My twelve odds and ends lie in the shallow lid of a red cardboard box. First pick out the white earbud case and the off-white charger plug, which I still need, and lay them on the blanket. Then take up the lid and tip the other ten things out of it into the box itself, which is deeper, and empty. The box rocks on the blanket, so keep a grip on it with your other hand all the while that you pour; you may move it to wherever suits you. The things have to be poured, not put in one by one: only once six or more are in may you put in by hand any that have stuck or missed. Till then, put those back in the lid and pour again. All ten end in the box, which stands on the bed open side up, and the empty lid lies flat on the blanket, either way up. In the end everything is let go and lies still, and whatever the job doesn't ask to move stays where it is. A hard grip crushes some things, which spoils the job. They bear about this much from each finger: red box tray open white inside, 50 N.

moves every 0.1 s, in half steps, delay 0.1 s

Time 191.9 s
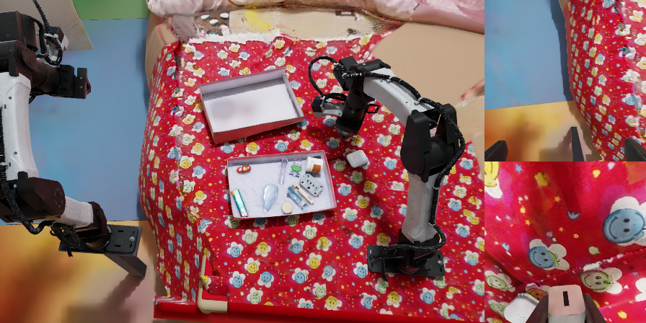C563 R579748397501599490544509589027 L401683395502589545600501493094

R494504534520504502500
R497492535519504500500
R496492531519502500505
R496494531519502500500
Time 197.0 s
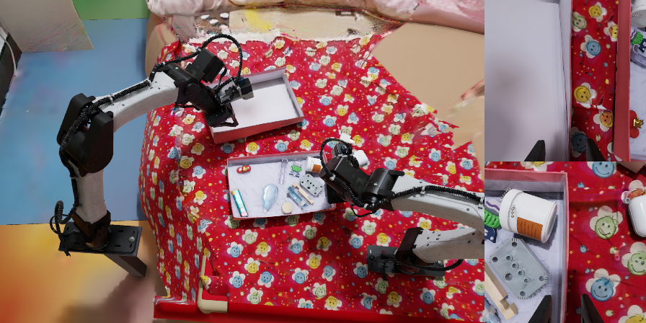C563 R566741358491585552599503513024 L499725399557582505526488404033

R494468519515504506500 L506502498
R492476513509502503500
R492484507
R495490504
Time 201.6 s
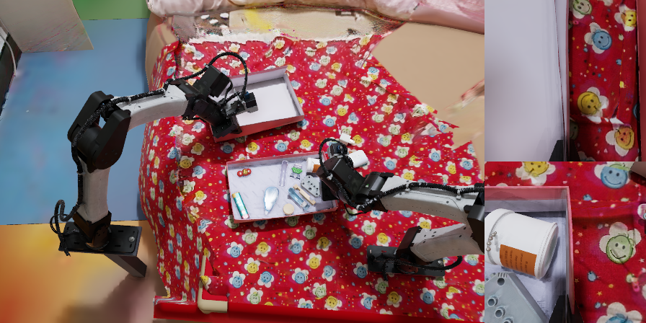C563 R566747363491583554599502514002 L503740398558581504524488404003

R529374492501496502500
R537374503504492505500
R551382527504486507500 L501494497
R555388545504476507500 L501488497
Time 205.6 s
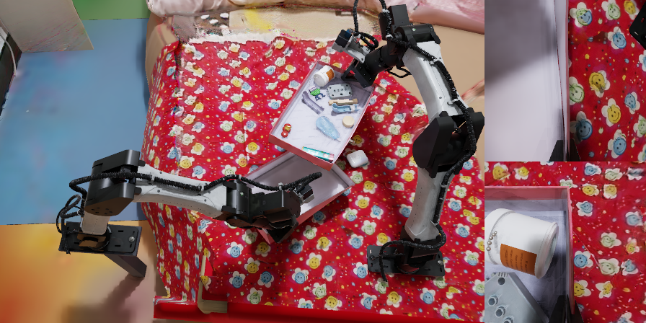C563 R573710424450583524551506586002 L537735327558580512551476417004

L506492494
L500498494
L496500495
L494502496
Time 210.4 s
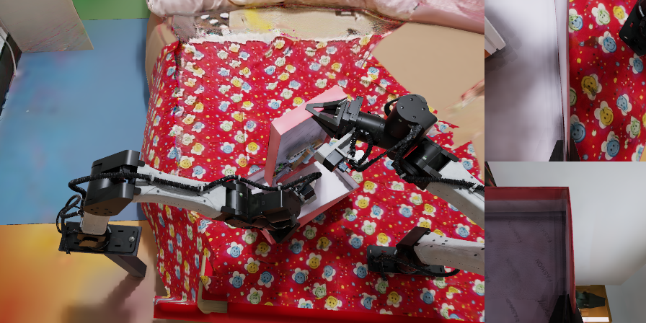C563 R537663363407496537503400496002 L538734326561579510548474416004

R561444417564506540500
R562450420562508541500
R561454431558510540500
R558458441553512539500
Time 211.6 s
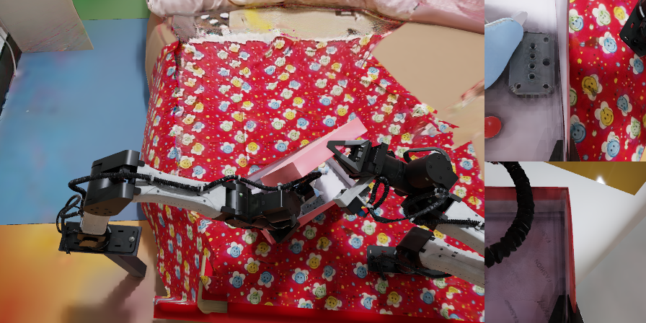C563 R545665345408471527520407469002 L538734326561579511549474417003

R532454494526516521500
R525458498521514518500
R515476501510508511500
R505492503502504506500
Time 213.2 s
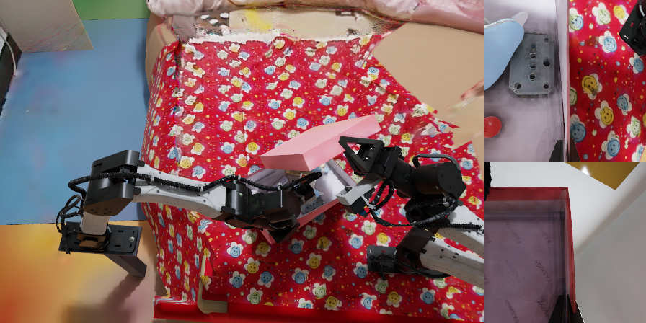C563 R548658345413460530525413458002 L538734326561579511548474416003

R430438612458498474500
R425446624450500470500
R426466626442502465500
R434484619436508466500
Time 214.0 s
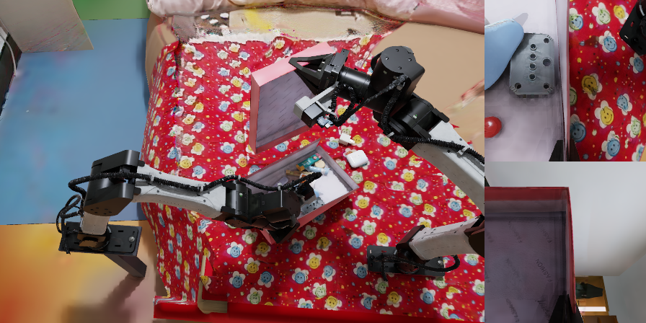C563 R525644382411504546498400504002 L538734326561579510548474416003

R520562622428548473500 L502502499
R543572616427552478500 L502508499503500503498
R556576612429552482500 L503514497506500504498
R572586602429552488500 L504526494513500506498
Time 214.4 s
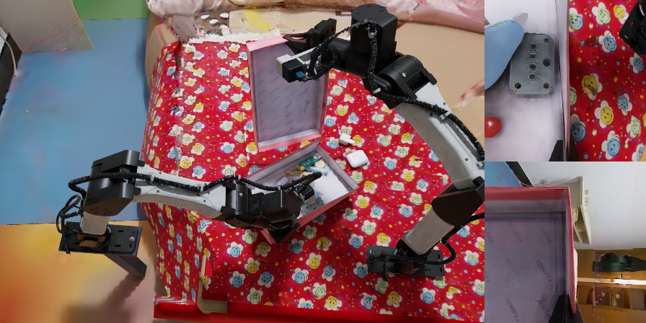C563 R526650404428532561492408539002 L538734326560579510548474416003

R580594596428552492500 L508536493518500509498
R582608587428552499500 L513546494525498511498
R578616582428552505500 L513552496527498512498
R575632572430552513500 L513554496527498512498
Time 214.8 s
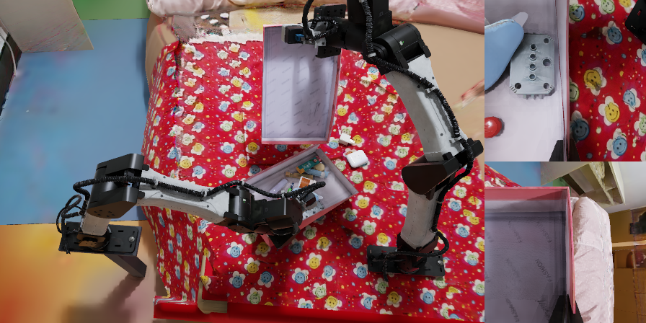C563 R538660421445552566505423564002 L538738324556581516548483414003

R569636568433554520500 L514554497527498510498
R569638561437556525500 L515550499524498509498
R563638563442558530500 L513544500521496506498
R564648565445560531500 L513534502514496504498
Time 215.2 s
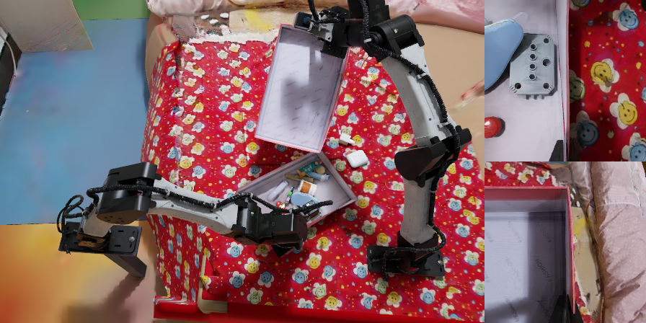C563 R549678430458567562530446578002 L538744322552582524548496412003

R564642567450562533500 L514526504511496501498
R568632564457564535500 L512522504506496500498
R570628559461564536500 L510522505506498500498
R573630549463566535500 L510520505506498500498
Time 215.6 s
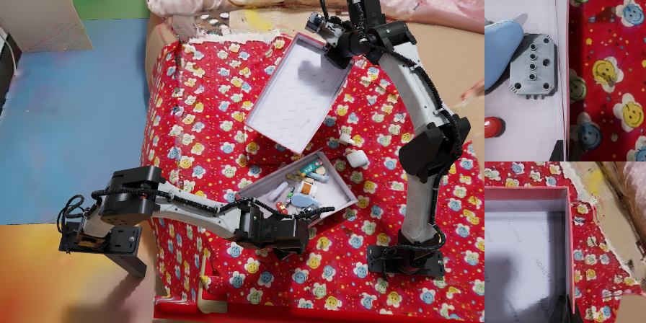C563 R560697436468576557556467576002 L538745322551582526548498412003

R573630543463566535500 L510520505506498500498
R566630535468562532500 L510518505
R560632528472556530500 L508516506
R543632522478544524500 L506514504
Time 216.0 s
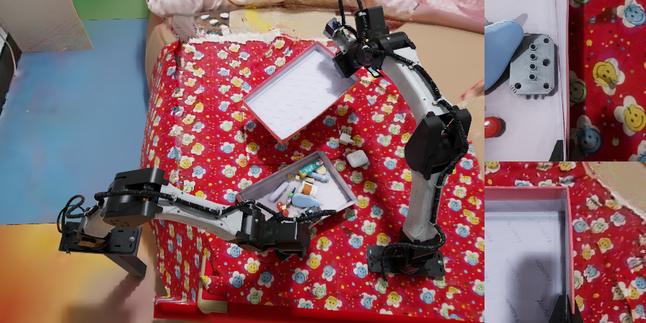C563 R572715440476582552580487558002 L539745322551581528548500412003

R527628518485532520500 L503512501
R511618520492520515500 L502510499
R503610520498510513500 L502508499
R501592521499506511500 L502508499
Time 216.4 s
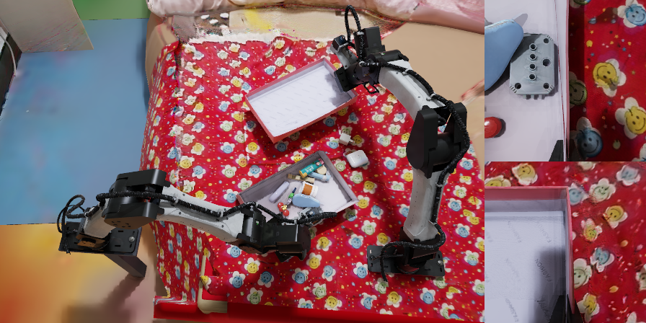C563 R577736440479585548589496546002 L540746322551581530549501413003

R500576519501504510500 L502508499
R499554517501504510500 L500508500
R501542515501502508500 L501508502
R502534512499502509500 L501508502
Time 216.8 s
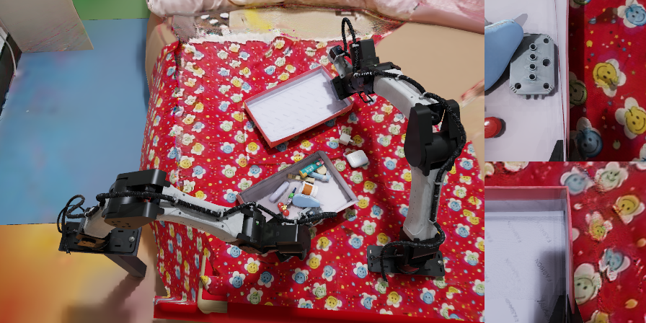C563 R577742441479584550589496545002 L540746322551581530549501413003

R503534508496502508500 L500508500
R503536501494502506524 L500508500497500499530
R504534501492502507524 L500508500498500501530
R506536498491502505514 L494506502499500503521
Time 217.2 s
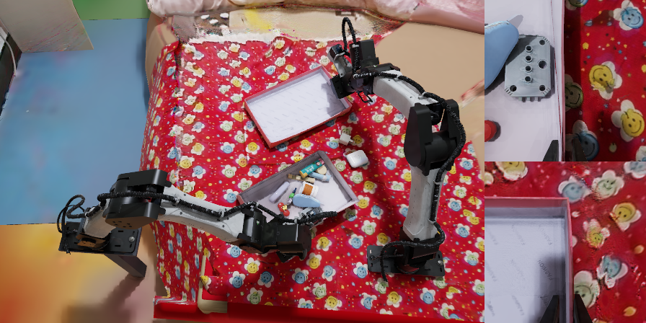C563 R576742443478582553590496544025 L542748321553580527548498412031

R504538494489500506500 L482496504502498506500
R504538494491500505500 L482490504
R504536494491500503500 L483490506504498505500
R502528493492500503500 L485490505
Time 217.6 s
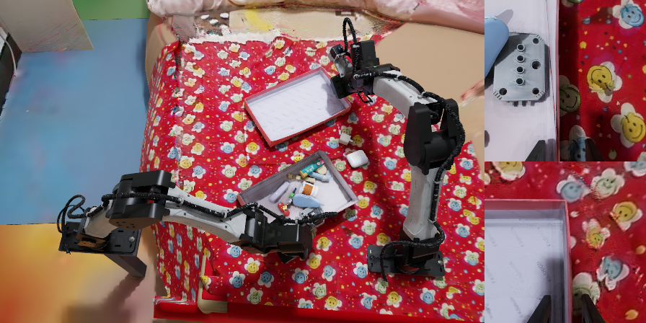C563 R577745443477583551590498543025 L542749321553581526548498412032

R500516494 L485488505
R498504494 L487488504
L491486503
L495484504
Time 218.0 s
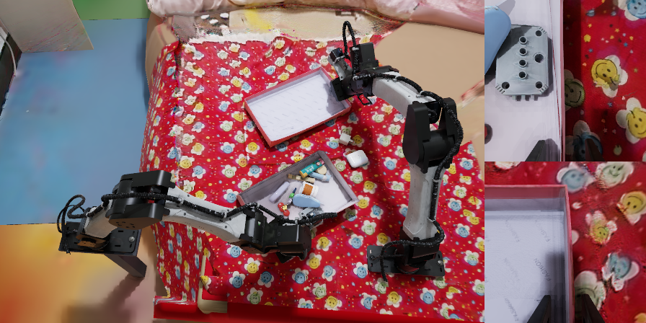C563 R577747442476583550590500544025 L540749322551582527548499412032

L499484503
L502490499
hold
hold
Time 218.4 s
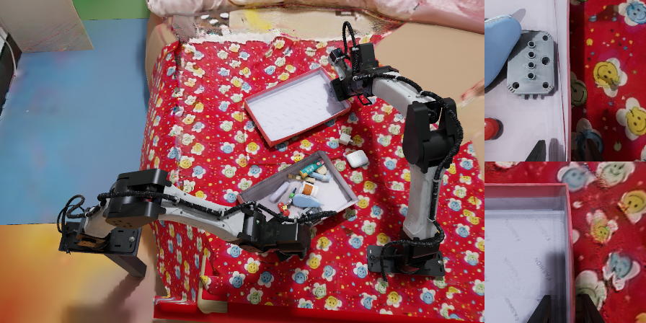C563 R577747442476584549590500544025 L540747322551581528548500412032

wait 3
R501484497 L499484498
R503470497 L497466497
R504446492 L492438496
R505422490 L494408494
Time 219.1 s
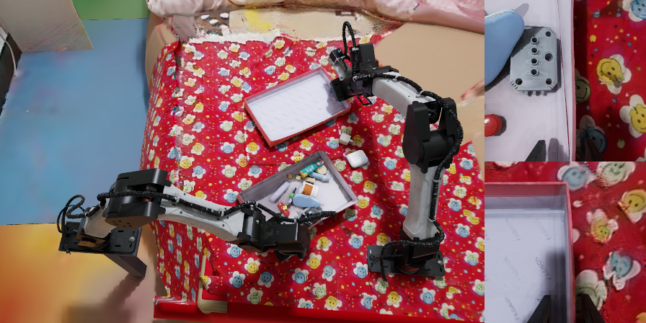C563 R577747442476584549590500544025 L538747322549582529549501413032

R508394487 L479390494498500494500
R508366485509500501500 L462388494497500492500
R513350468511500501500 L424402494
R515348451511500501500 L396420492
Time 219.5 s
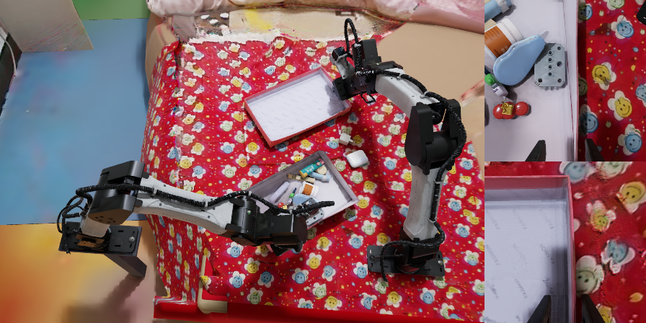C563 R578742439477586546590501544025 L535731323552581528549499413032

R515366444509498501500 L390450492
R516388442 L407464493502502506500
R514432453 L444486496502500506500
R509468463 L472504497502500506500
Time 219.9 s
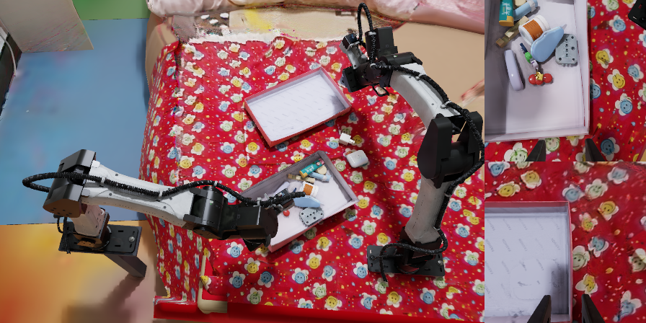C563 R580723434476583551590499543025 L520719322553580528549498413032

R504486475 L491512497502500506500
R504486480 L494514496
R501480483 L496512495
R501480485 L496512495
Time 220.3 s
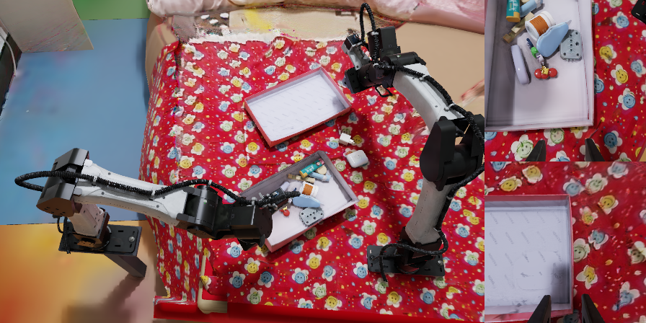C563 R580723431476584549590500543025 L517719322552580529549499413032

R502478487 L499512496
R501478491 L499510498
R501484496 L500508500
R500494500 L500508500
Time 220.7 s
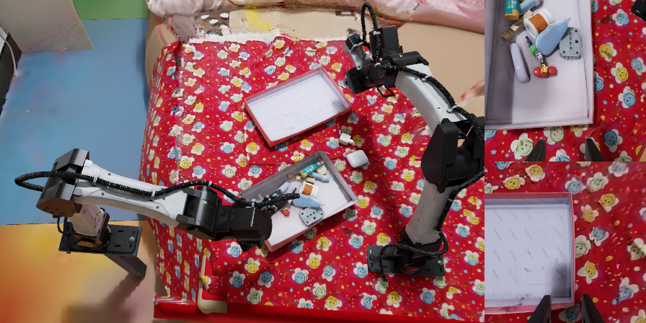C563 R580721430476584549590500543025 L517719322552580528549499413032

L500508500
L500508500
L500506500
L502506499
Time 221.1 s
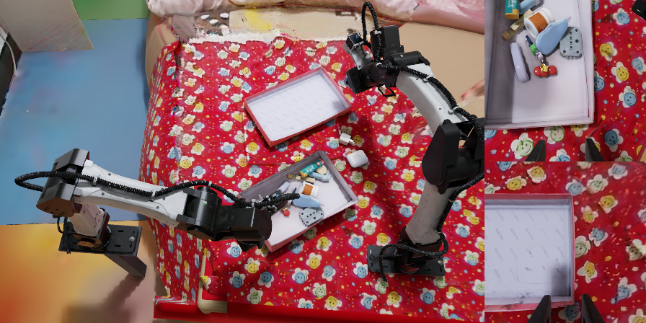C563 R580720429476584549590500544025 L517720322552581529549499413032

L502504499
L502504499
hold
hold
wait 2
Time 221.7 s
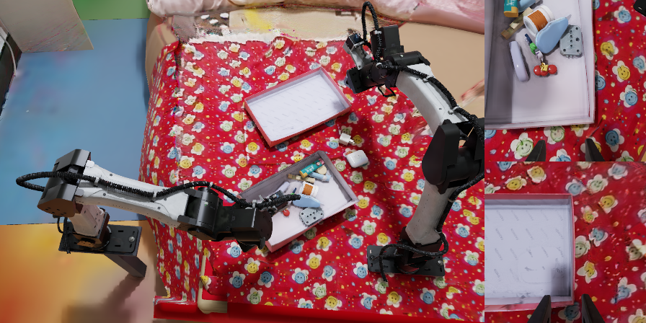C563 R580720429476584549590500544025 L517720322551581529549500413032

hold
hold
hold
hold
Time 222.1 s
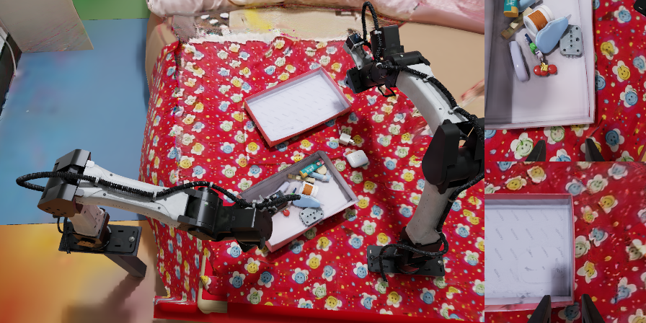C563 R580720429476584549590500544025 L517720322551581529549500413032

hold
hold
hold
hold
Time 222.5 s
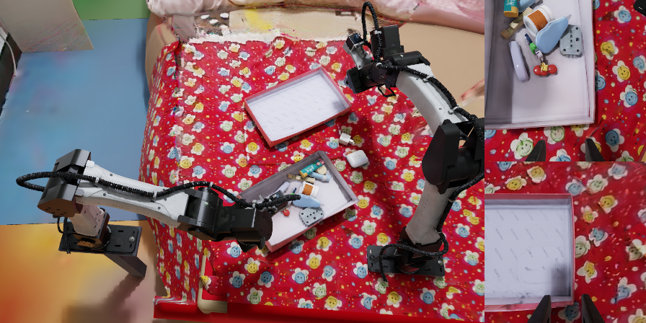C563 R580720429476584549590500544025 L517720322551581529549500413032

hold
hold
hold
hold
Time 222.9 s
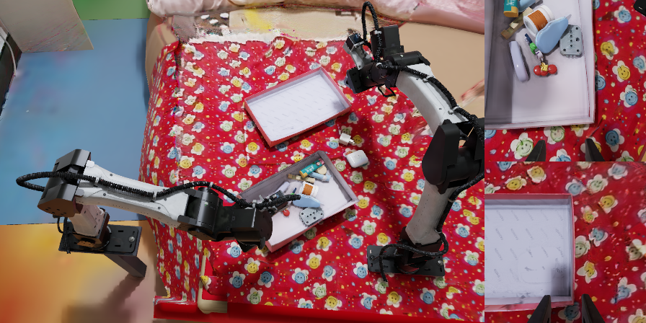C563 R580720429476584549590500544025 L517720322551581529549500413032

done
